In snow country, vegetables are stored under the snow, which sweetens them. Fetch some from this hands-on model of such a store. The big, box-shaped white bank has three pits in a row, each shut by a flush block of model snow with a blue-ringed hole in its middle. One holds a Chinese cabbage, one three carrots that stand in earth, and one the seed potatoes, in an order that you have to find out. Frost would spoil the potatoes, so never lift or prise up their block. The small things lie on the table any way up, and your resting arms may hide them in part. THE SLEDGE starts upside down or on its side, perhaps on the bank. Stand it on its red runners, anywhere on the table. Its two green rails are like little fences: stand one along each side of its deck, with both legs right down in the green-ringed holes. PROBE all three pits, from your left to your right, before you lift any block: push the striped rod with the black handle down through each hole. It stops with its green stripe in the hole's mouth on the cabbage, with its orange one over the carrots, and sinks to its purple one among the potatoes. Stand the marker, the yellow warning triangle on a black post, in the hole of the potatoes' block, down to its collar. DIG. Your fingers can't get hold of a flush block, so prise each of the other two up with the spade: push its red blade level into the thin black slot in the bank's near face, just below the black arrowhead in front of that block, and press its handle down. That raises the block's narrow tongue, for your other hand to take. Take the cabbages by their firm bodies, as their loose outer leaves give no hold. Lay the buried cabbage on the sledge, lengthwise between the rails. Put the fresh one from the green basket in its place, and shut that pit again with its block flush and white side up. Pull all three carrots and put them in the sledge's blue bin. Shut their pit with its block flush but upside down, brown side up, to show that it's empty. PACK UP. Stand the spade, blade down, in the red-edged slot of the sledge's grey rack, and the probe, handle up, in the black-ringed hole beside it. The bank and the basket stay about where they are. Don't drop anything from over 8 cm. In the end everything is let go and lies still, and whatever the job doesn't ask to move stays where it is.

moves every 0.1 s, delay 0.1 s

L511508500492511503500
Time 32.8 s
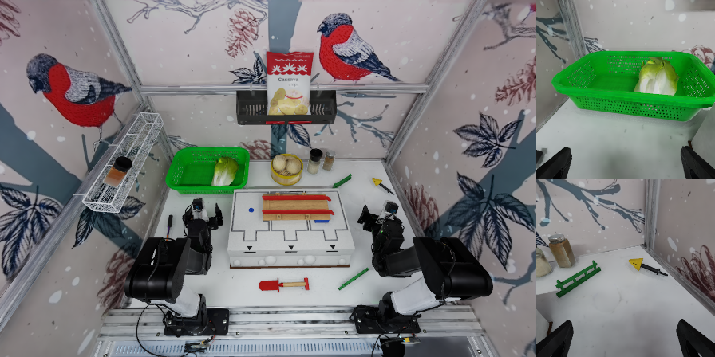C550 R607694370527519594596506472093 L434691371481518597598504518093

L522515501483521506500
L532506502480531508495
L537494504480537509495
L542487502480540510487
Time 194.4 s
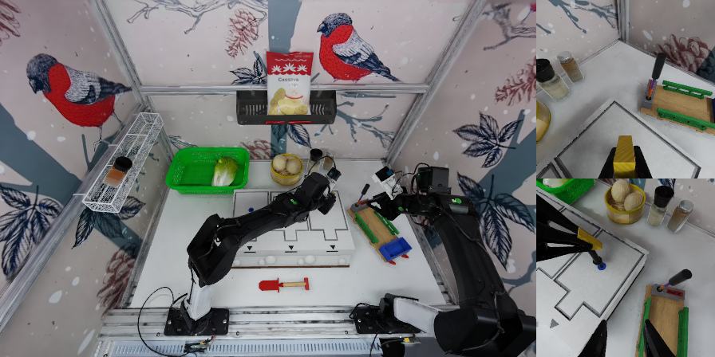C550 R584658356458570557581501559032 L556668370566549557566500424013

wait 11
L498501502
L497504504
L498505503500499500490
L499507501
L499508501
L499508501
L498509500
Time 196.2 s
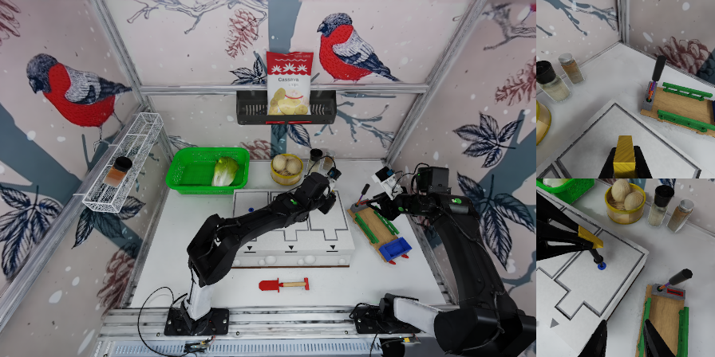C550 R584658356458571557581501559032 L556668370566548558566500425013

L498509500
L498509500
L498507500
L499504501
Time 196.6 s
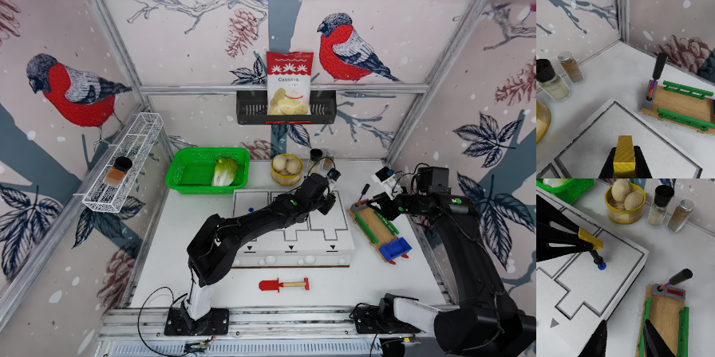C550 R584658355458571557581501559032 L556669370566549557566500425013

L500503501
L500502501
L500503501
L499503501
L499502501
hold
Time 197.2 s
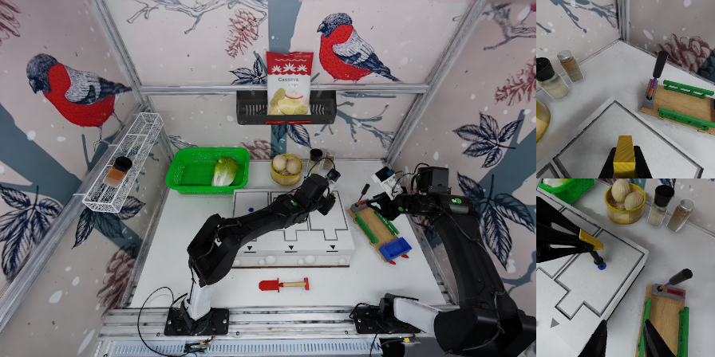C550 R584658355458571557581501559032 L556670370566549557566500425013

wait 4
L502502498499501501490
L503503496
L503505496
L503504496499501501490
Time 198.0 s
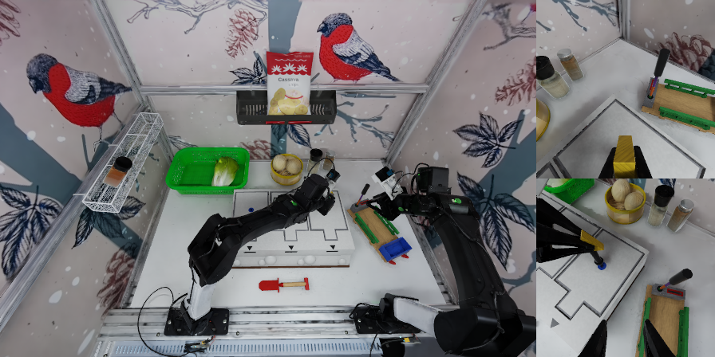C550 R584658355458571557581501559032 L555671371565549557566500425013

L503504496
L504505497
L504507497
L504510497499502502490
L504511497
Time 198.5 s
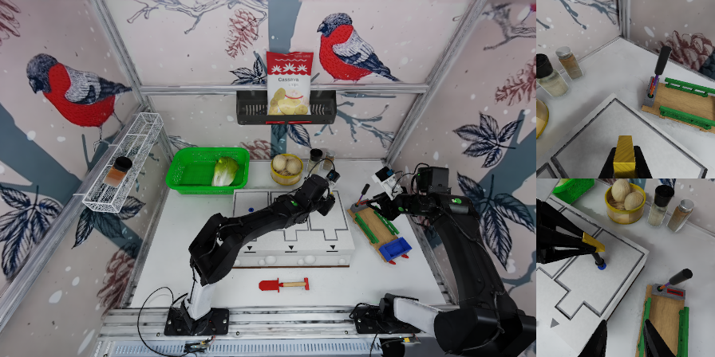C550 R584658355458571557581501559032 L556672371565550557566500425013

L504510497
L503507496
L503506496
L503507496
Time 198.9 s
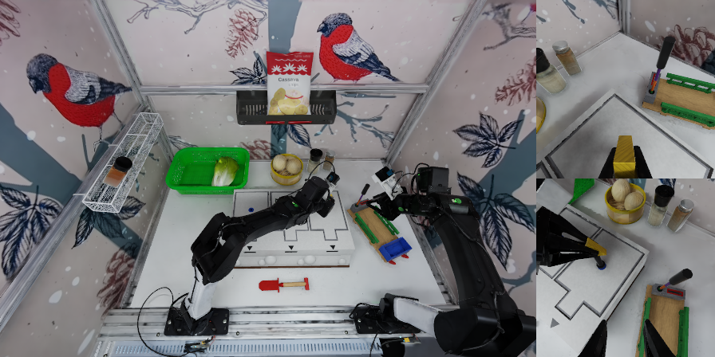C550 R584658355458571557581501559033 L556675371565551557566500425013

L503507496
L503505496
L504502497
L503501496
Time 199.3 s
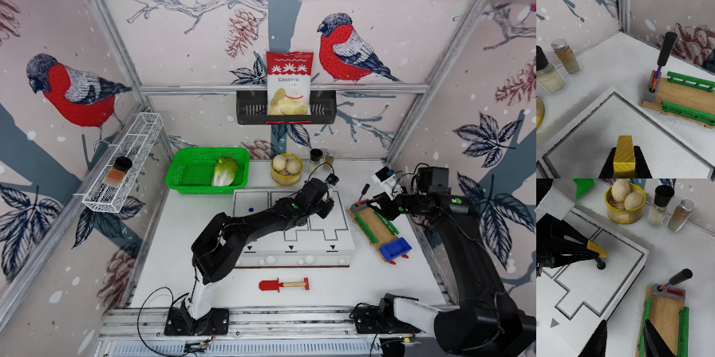C550 R584658355458571557581501559033 L556677371565551557566500425013

L503501496
L503501496
L503501497
L502501497
L501501498
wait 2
L500501500500501501526
L500501500499501501526
L500501499499500501521
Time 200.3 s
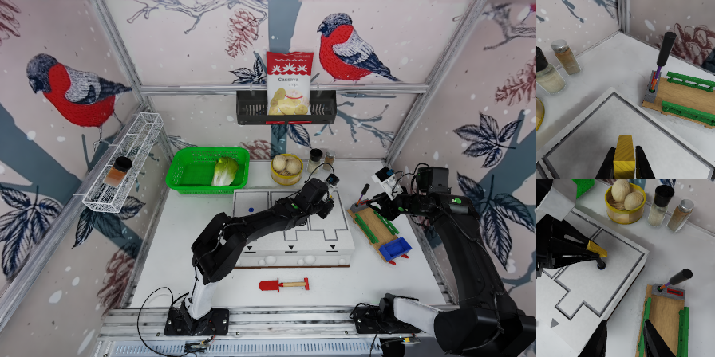C550 R584658355458571557581501559033 L556677371565551557566500424026

hold
hold
hold
L494495496
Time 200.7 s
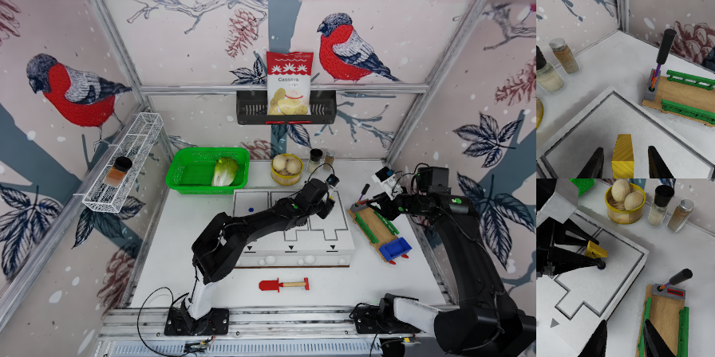C550 R584658355458571557581501559033 L556678371565552556565500424037

L488491491499500501500
L476487479499501503500
L465481468498502505500
L455479451497507511500
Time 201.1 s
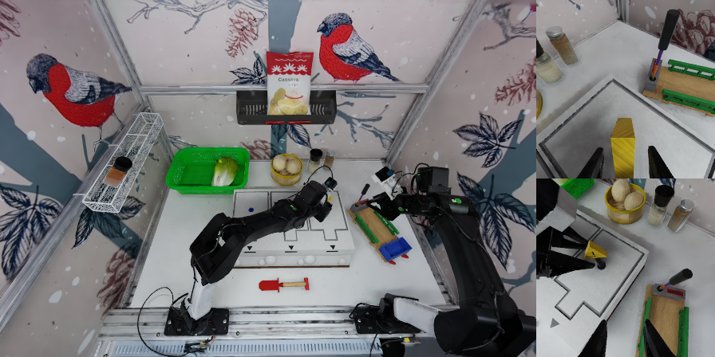C550 R584658355458571557581501559033 L552681367562557554565501424037

L450482439495512517500
L449498428492517524500
L449515422489521530500
L450529421487523533500
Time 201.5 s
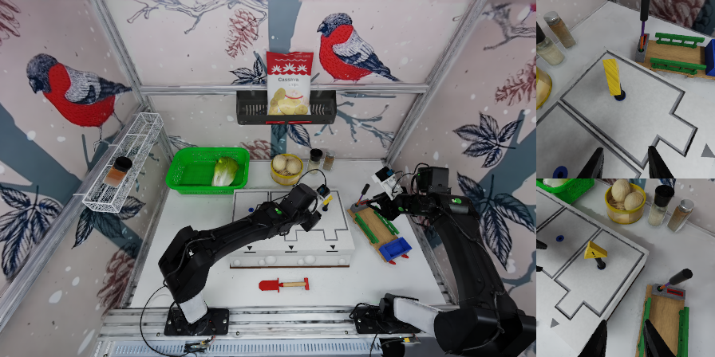C550 R584658355458571557581501559033 L539674351558567545557506418037

L448536421486524535500
L449537423486524535500
L450534425487524534500
L454535431488523531500
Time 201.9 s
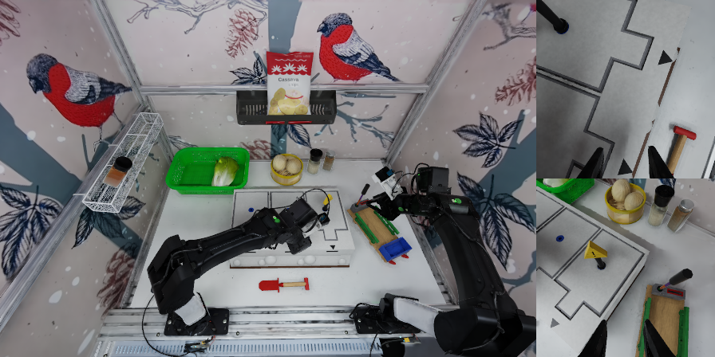C550 R584658355458571557581501559033 L527684330541588524533510406037

L457538436488522529500
L465543449490519524500
L474547460492516519500
L483549473494510514500
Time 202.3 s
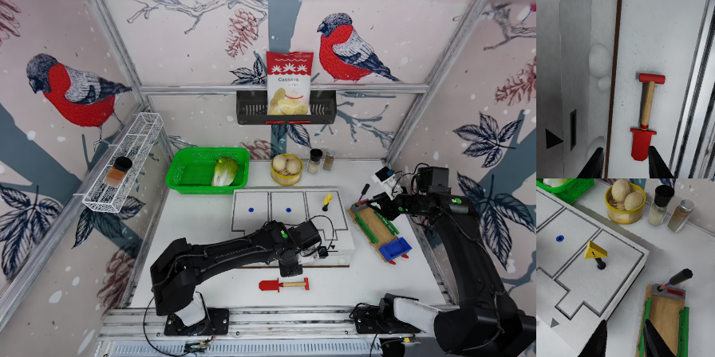C550 R584658355458571557581501559033 L517697311517598506508504400037

L491547483496506509500
L495536490498503504500
L496528493498502503500
L497516495
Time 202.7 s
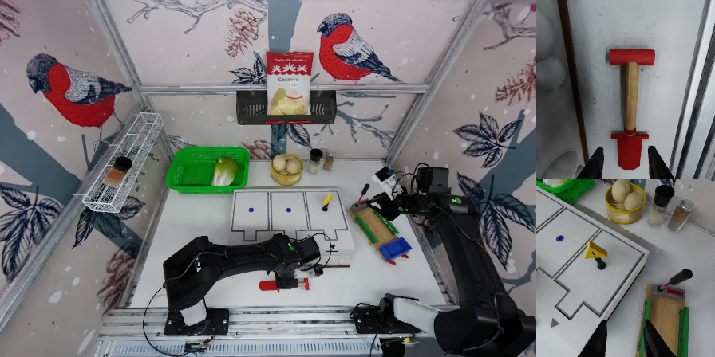C550 R584658355458571557581501559033 L514709307508600501503501400037

L498508496
L497503495
L496502495
L495502494
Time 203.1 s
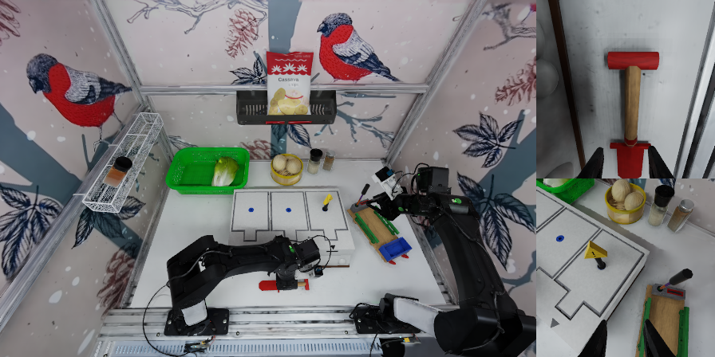C550 R584658355458571557581501559033 L514712307508600501503501400037

L495502495
L496501496
L497500498
L498499498
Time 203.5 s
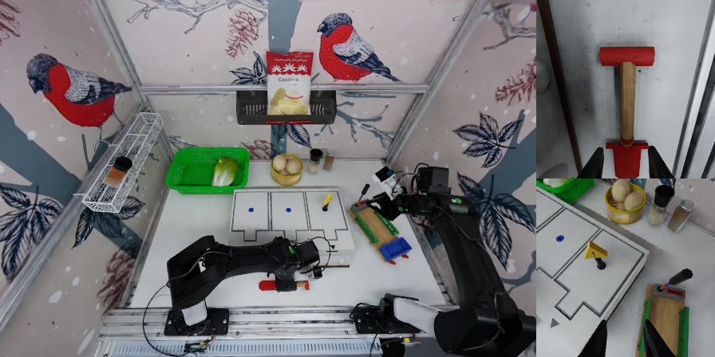C550 R584658355458571557581501559033 L513713306507600500502500400037

L499499499
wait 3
L502507501501499498500
L505515502501499497500
L505519502
L509519503501499497500
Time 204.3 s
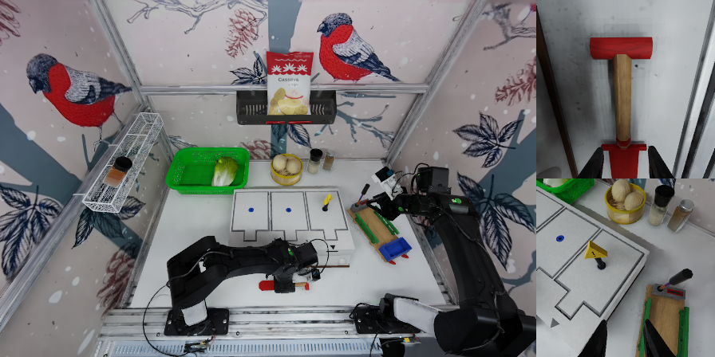C550 R584658355458571557581501559033 L512716305507600500502500400037

L507519503501499499500
L504518501
L503512501
L503507502
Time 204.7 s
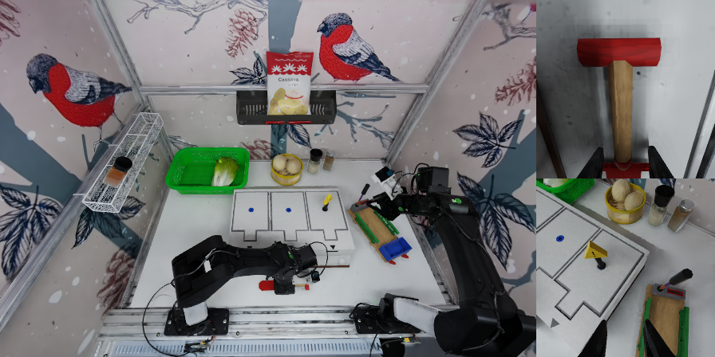C550 R584658355458571557581501559033 L512720305507600500501500400037

L505504503
L504504503
L503504502
L503504502
